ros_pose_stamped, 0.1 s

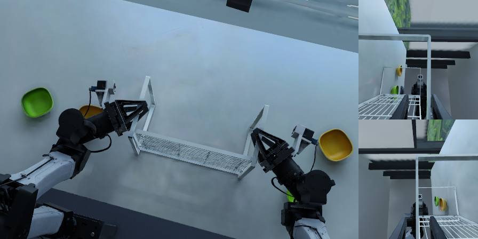R 342 -146 209, 63 78 0, -1 0 -100, 32. L 344 156 203, 63 -78 -2, 2 -1 100, 32. Camera 59 -15 1057, 31 8 -95, 25 -97 0
right_pose: {position: {x: 0.3420, y: -0.1459, z: 0.2091}, orientation: {x: -0.667, y: 0.239, z: -0.235, w: 0.665}}
right_gripper: {position: 0.0322}
left_pose: {position: {x: 0.3438, y: 0.1562, z: 0.2030}, orientation: {x: 0.673, y: 0.241, z: 0.227, w: 0.661}}
left_gripper: {position: 0.0319}

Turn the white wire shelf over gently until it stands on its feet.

right_pose: {position: {x: 0.3502, y: -0.1445, z: 0.2111}, orientation: {x: -0.665, y: 0.241, z: -0.240, w: 0.665}}
right_gripper: {position: 0.0331}
left_pose: {position: {x: 0.3516, y: 0.1541, z: 0.2122}, orientation: {x: 0.666, y: 0.242, z: 0.238, w: 0.664}}
left_gripper: {position: 0.0331}
